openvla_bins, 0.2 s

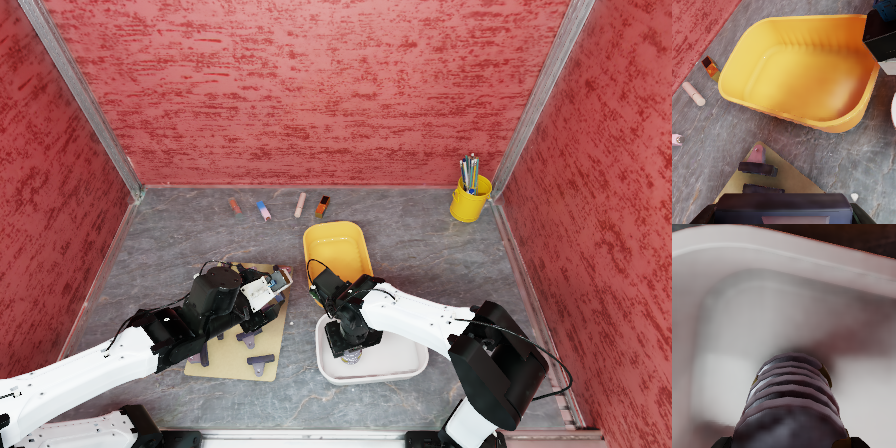R 32 266 844, -3 57 82, 95 -24 21, 50. L -136 139 799, 49 -17 86, 52 84 -13, 58. Camera 888, 0 -63 -77

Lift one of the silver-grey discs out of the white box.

115 109 119 115 127 158 121 127 128 124 128 128 128 48
